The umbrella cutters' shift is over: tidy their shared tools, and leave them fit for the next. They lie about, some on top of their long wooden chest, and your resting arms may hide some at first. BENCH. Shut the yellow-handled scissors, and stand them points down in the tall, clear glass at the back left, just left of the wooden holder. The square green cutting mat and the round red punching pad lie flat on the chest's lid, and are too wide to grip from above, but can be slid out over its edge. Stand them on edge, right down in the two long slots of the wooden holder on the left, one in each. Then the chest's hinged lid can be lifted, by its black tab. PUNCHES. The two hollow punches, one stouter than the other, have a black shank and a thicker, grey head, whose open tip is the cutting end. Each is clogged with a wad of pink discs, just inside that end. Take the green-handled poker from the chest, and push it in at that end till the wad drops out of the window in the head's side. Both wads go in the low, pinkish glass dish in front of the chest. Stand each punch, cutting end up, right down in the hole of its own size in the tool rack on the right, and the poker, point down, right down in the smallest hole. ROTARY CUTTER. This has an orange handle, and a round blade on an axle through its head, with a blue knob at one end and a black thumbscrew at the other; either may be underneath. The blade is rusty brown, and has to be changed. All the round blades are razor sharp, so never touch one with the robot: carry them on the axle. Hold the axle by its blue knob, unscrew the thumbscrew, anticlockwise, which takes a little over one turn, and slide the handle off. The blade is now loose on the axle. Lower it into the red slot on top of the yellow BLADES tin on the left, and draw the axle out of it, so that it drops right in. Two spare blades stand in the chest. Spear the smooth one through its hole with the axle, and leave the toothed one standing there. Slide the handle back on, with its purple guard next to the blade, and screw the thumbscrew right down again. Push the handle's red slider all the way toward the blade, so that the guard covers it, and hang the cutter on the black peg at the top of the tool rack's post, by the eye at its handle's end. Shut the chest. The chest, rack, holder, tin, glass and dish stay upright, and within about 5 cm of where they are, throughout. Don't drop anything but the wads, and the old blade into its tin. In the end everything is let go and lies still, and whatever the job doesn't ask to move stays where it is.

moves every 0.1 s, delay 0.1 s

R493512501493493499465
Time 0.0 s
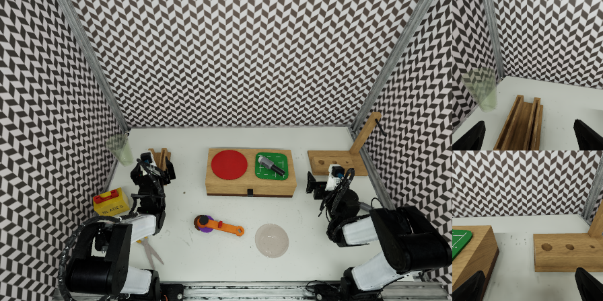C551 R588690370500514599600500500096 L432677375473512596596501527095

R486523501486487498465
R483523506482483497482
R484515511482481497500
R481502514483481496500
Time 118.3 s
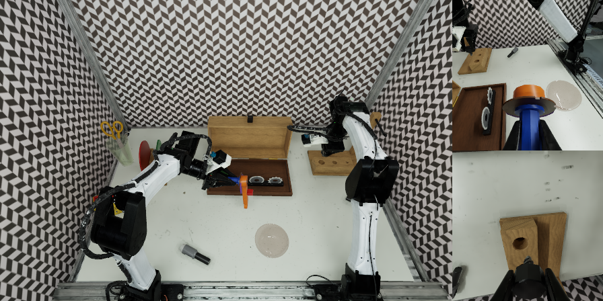C551 R598694397499599512506488599032 L507670348593533485483501401021

R503517495494500499490
R503517495494500499490
R503516495494500499490
R503516495494500499490
R503516495494500499490
R503516495494500499490
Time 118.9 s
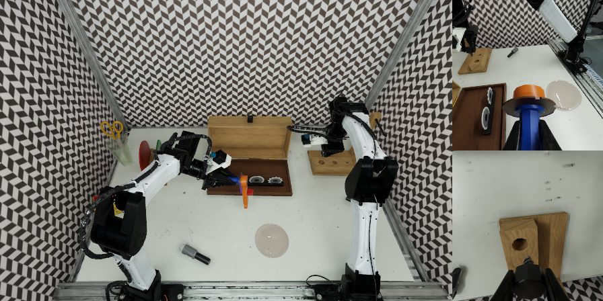C551 R599695397499599511507489599032 L507670348593533485483501401021

R502514495495499499490
R502508495496499499490
R501502496
R500500497
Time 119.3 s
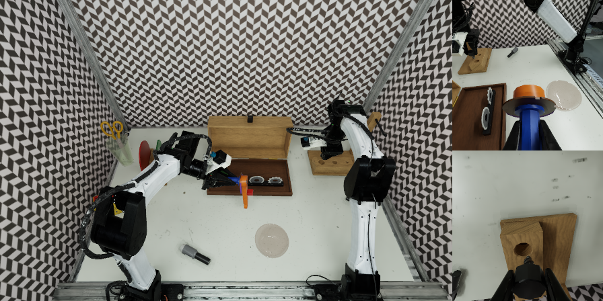C551 R599699396500600508507492599032 L507670348593533485483501401021

hold
hold
hold
hold
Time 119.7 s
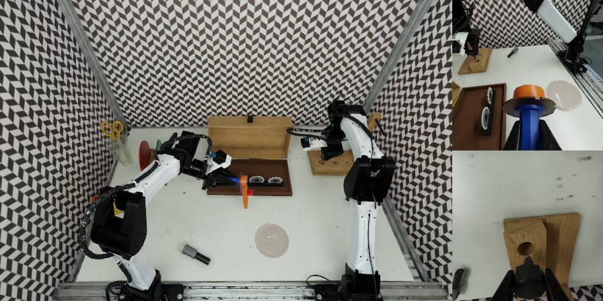C551 R599699396500600506507494600032 L507670348593533485483501401021

hold
R499501503501500500490
R497502504502500500490
R496504503
R495506502
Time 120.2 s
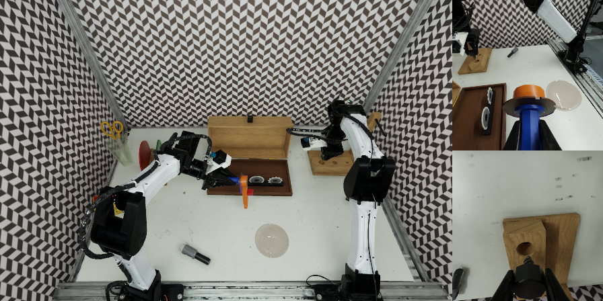C551 R599699396500600507506493600032 L507670348593533485483501401021

R495507500
R496503501
R496499503504500500490
R496496505505500500490
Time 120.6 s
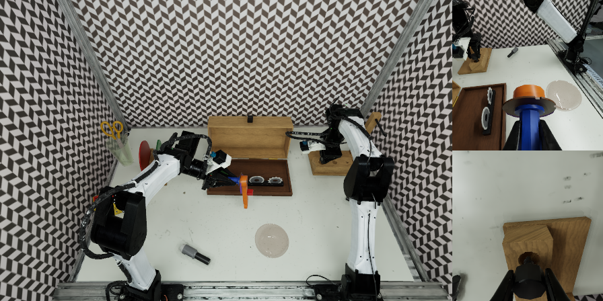C551 R599704395500600504506496600032 L507670348593533485483501401021

R496496505505500500490
R496496505505500500490
R496494503504500500490
R495494502504500500490
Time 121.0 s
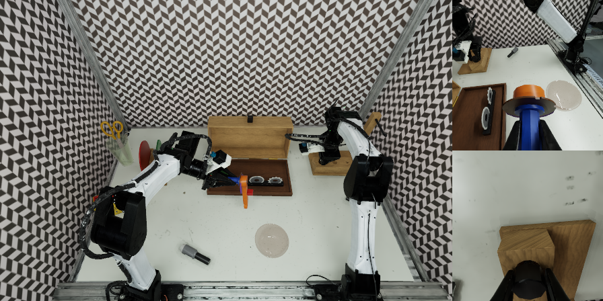C551 R599707396500600504506496600032 L507670348593533485483501401021

R495495501504500500490
R495497501503500500490
R495499500
R495500499
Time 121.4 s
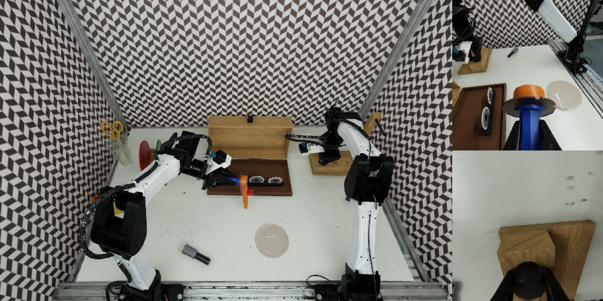C551 R599707396500600505506495600032 L507670348593533485483501401021

R495500499
R495500499
R495500499
R495500499
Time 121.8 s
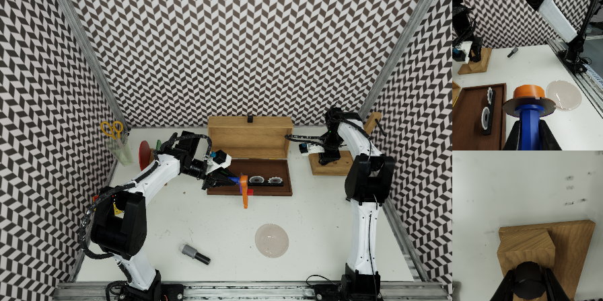C551 R599707396500600507506493600032 L507670348593533485483501401021

R496500499
R496501499
R496500499
R496501499
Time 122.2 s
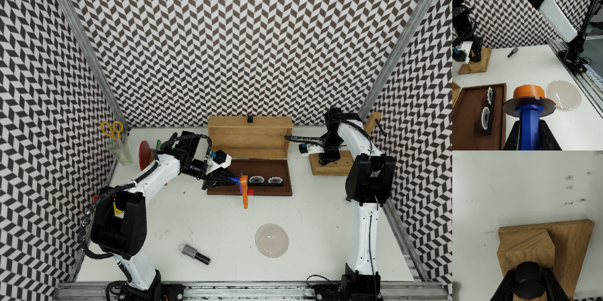C551 R599707396501600508506492600032 L507670348593533485483501401021

R496500499
R496500499
R496501499
R496501499
R496501499
R497500499
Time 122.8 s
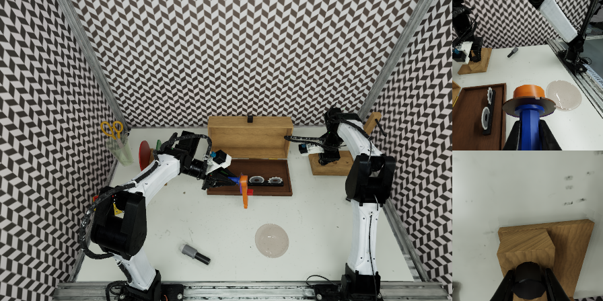C551 R599707396501600508506492599032 L507670348593533485483501401021

R498501499
hold
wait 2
R499500499499500501530
R499501499499500501530
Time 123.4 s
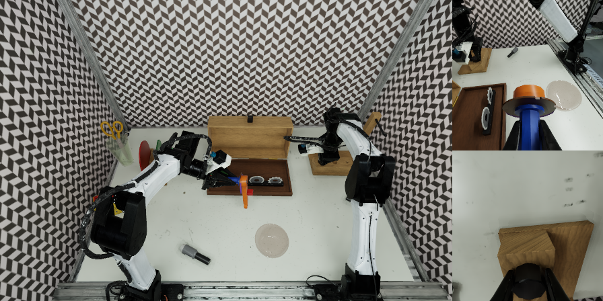C551 R598707396501600508506492600034 L507670348593533485483501401021

R499500499499500501525
R505500501
R508500501500501497500
R508500502500501497500
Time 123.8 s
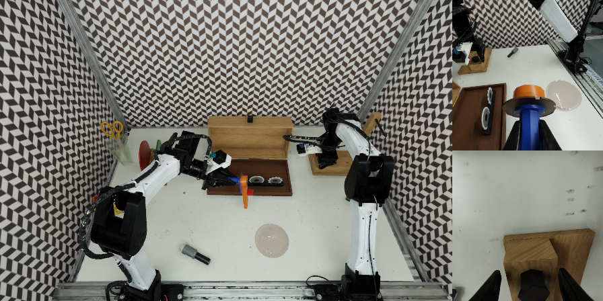C551 R596707395497600506505494600060 L507670348593533485483501401021

R508500502500501497500
R507500501500501497500
R505497498499500498500
R503494495498500499500
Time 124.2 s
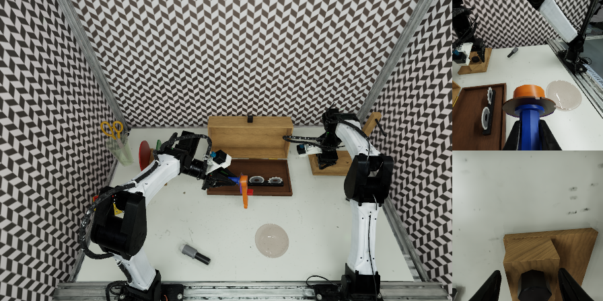C551 R597708395499600505505495600060 L507670348593533485483501401021

R500487497499500501500
R498482500501500502500
R490477501503501508500
R481474499504501513500
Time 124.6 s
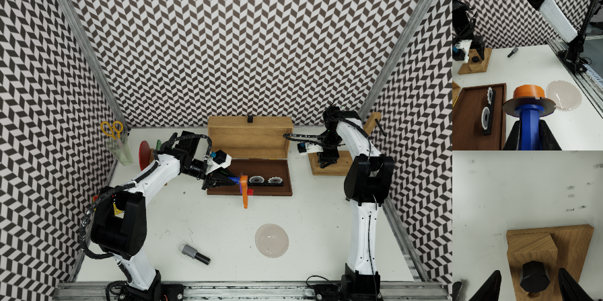C551 R596704394498600505505495600060 L507670348593533485483501401021

R470470491504501521500
R461463486506502526500
R452455476507502532500
R446448472509503536500
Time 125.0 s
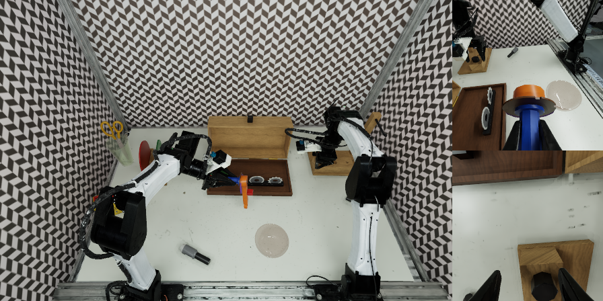C551 R587701389478598503508499600060 L507670348593533485483501401021

R441446471510503540500
R439447472510503542500
R438449473510503543500
R438449473510503543500
